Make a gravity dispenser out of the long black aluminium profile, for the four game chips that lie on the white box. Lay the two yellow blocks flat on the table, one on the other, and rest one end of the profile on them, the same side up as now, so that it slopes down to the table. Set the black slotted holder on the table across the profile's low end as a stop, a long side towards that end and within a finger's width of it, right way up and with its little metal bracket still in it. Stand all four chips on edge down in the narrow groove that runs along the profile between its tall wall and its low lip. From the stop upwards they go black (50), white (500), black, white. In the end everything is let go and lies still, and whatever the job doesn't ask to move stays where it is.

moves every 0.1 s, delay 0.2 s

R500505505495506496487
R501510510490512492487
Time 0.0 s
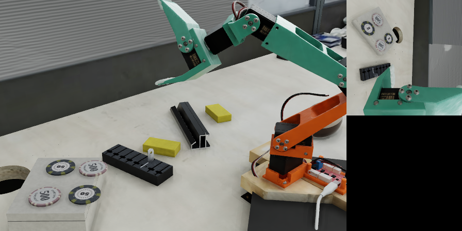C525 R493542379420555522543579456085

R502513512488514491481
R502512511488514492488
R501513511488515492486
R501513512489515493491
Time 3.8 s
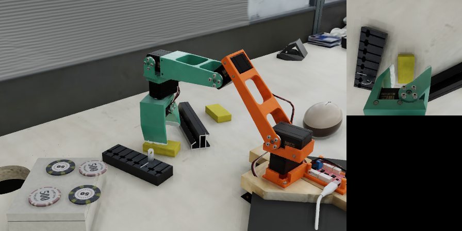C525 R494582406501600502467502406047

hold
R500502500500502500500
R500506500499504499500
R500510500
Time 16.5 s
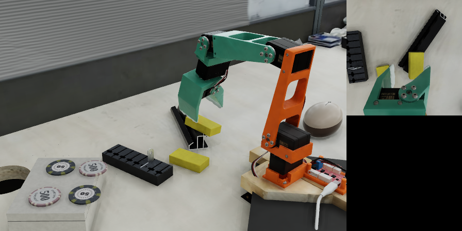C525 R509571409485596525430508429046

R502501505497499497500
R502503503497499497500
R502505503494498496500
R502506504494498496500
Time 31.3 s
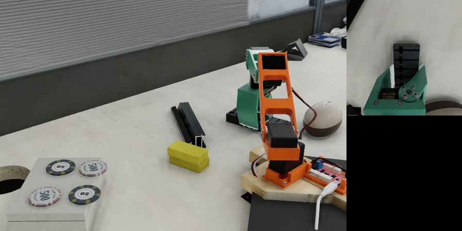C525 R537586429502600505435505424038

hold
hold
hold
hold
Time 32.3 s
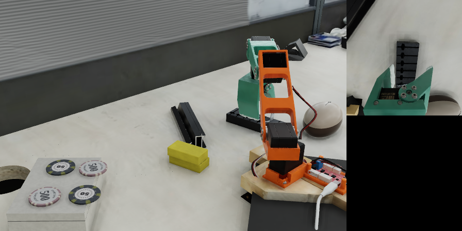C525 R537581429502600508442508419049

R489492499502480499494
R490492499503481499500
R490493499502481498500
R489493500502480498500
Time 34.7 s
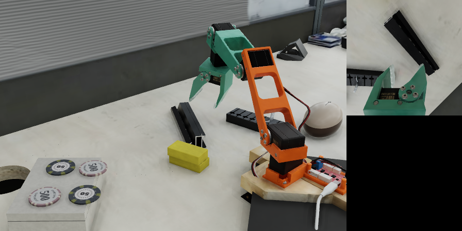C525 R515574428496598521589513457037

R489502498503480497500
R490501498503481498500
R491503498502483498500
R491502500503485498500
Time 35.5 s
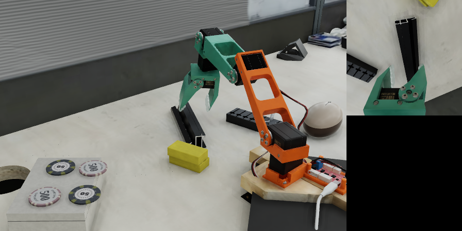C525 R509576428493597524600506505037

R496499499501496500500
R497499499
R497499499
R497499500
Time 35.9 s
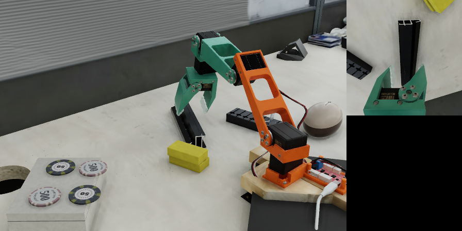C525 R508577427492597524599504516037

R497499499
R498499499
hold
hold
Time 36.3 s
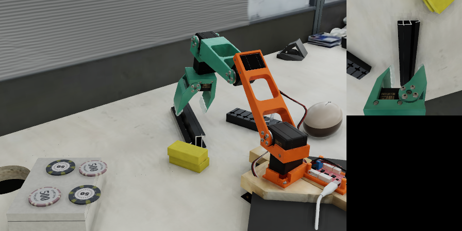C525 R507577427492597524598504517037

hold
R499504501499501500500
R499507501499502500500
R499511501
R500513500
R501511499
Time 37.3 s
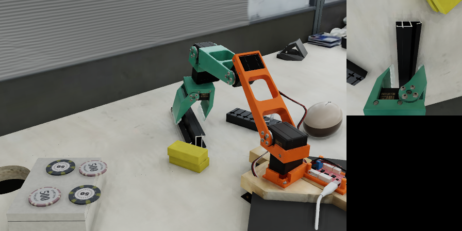C525 R507582428492597525598504518037

R501500500500501500464
R501500500500502500477
R502503499499502500484
R501502500499501500484
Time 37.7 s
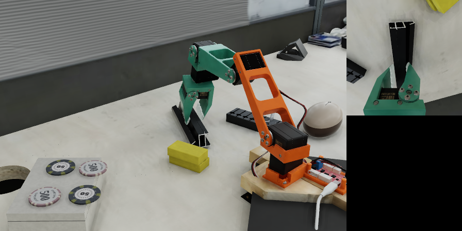C525 R506581428490596527598505519017

R501502500499501500484
R501496500
R501491499498501499490
R497479497500503502490
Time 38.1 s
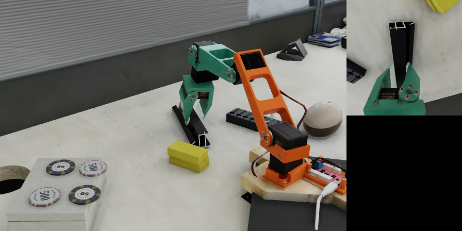C525 R506581428490596527598505519017

R493468496504506505490
R495464490504510506490
R497463484503512506490
R504474478498513504490
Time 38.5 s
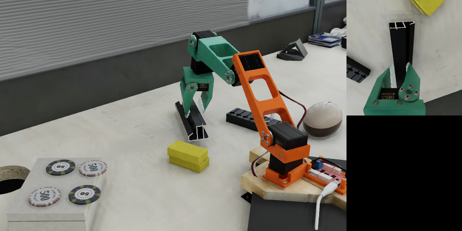C525 R506574426491597524599507510018

R508484477495513502490
R512490478494514501490
R515494479493514500490
R515499481494515500490
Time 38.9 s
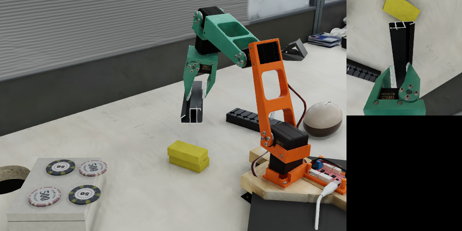C525 R508565417492597521599511488018

R514501484496515500490
R513504488497516500490
R512507492499517501490
R511510495500516501490
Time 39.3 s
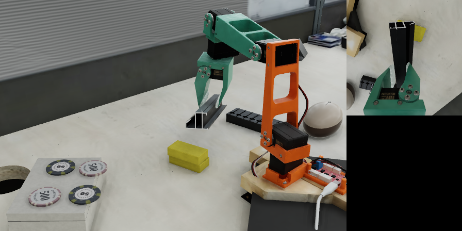C525 R514567408497599510594506467018

R509509498500514501490
R506505499500510501490
R504504501501507501490
R504505503502506501490
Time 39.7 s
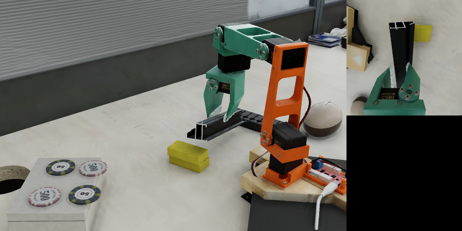C525 R518571406499600506585504447018

R504505503501506501490
R503504502500506500490
R503504502500506500490
R503505502500506500490
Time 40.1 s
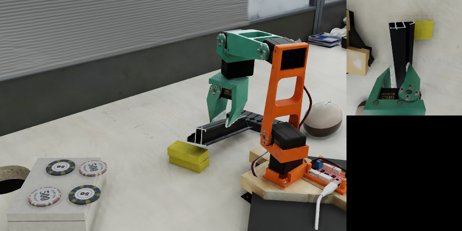C525 R519574406500600507580504441018

R503503502501504500490
R502501501
hold
R500499502
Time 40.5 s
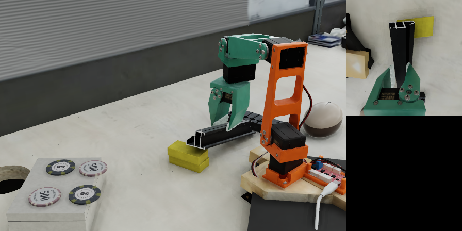C525 R520576407500600506577504436018

R500498502
R501498501
hold
hold
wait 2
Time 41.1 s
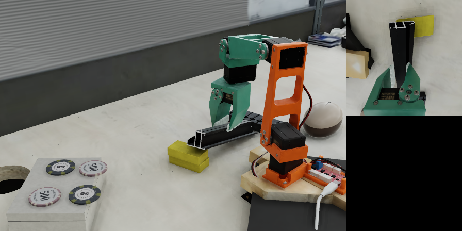C525 R520576407500600506576504436018

R500501501500500500505
R500502501
R500504501
R501505500
R502507499
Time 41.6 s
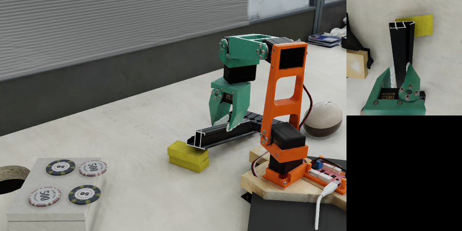C525 R520576407500600507576505436018

R502507499
R502505499
R501504498
R501503497
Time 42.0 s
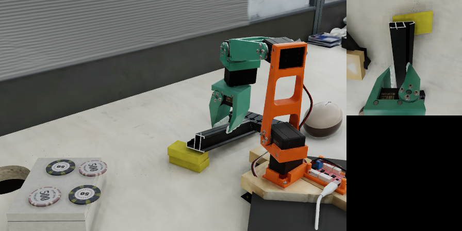C525 R520577408499599510576507435018

R501503497
R501504497
R501504497
R501503497
R501502498
R501502498
R500502498
R500502498
R500501499
R500501499500500500514
R500501499500500500512
R499499501501499500507
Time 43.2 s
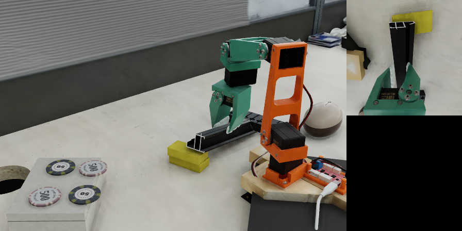C525 R521577408499600510575507434019

R499498502
R499498502
hold
R500488501
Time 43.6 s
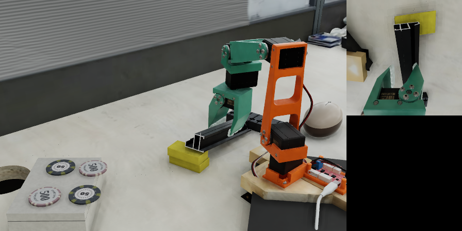C525 R521578407500600508575506434028

R500477501502500501500
R496477500509507504505
R491481498515512507505
R488484493514512509508
R487485492514511511506
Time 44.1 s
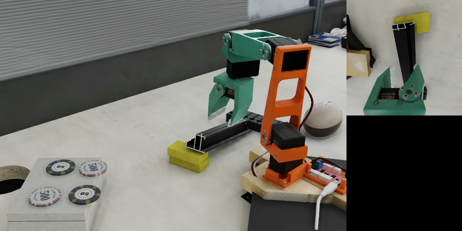C525 R521573407499600509573507432030

R485485489514509513507
R483486486513506516505
R480487484511502517505
R479489482508499519500
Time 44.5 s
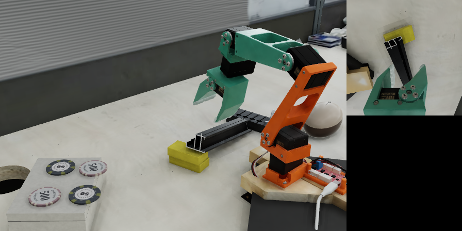C525 R515568401487595528557531424040

R479491481506497519500
R478491480503494520500
R478492479501493519500
R478494478498492519500
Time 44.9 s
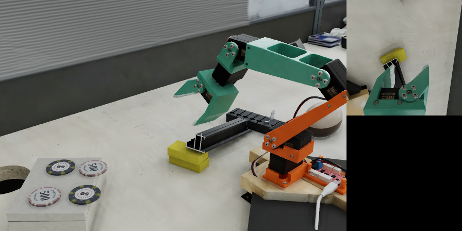C525 R506565393463586535549550429043

R478496478496492518500
R478497478494492517500
R478497478492494516500
R479497477490494516500
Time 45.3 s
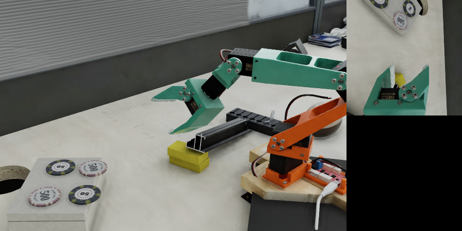C525 R497564384439575526544559432043

R480498478489496515500
R481499480487497515500
R483499481486498514500
R484500481485499513500
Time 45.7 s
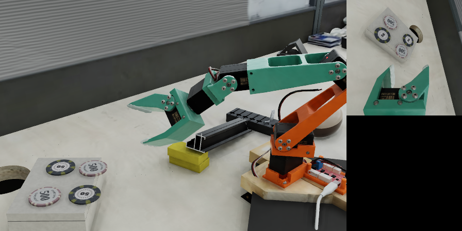C525 R487563375422562511536558427043

R484499483485500513500
R485499484484500512500
R487499486483500511500
R488499487483501511500
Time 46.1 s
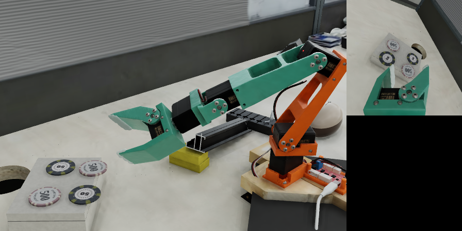C525 R481564369413550500528549417043

R488500487483500511500
R490500489484500510500
R493496493489500507500
R494496494490500507500
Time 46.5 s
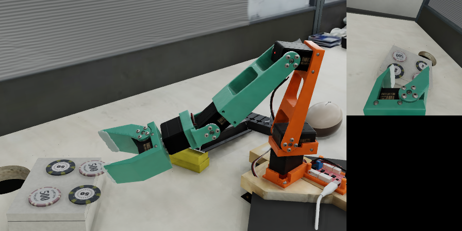C525 R477568363407536490522529407043

R493496493487500509500
R493498493488500507500
R495495495492500506500
R496496496491500506500
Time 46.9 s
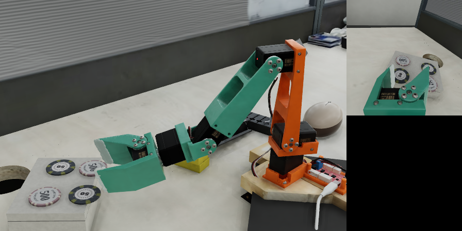C525 R475569361405528486519516403043

R494497495488500507500
R494498494487500507500
R496496495491499506500
R497494497496499504500
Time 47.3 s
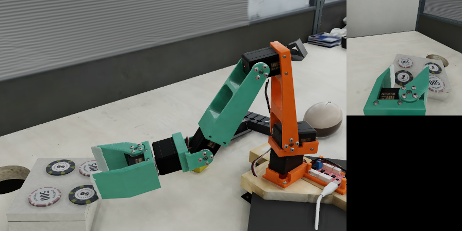C525 R473570360404521484517505402043

R497493498497499504500
R497493498498500504500
R497493498498499503500
R498493498498499503500
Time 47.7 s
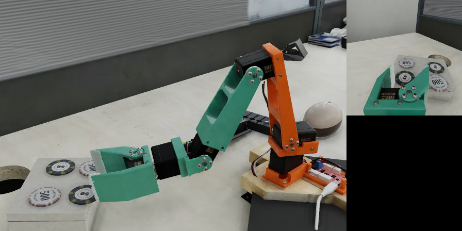C525 R473571359403519483517502402043

R499495498
R499497499
R499498500
hold
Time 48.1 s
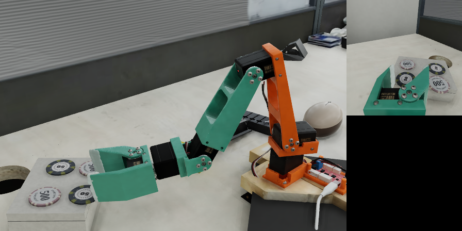C525 R473570359403518483518501402043

hold
R497500499499500505500
R493502499498500509500
R493506498498500509500
R493505499498500510500
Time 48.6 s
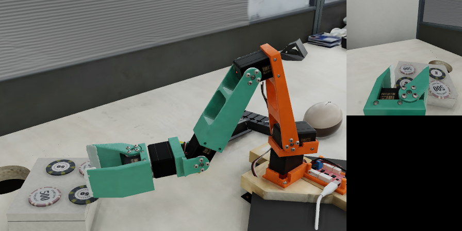C525 R471569359402510482518501402043

R496506500499500505500
R499506500
R500504500
R500503500
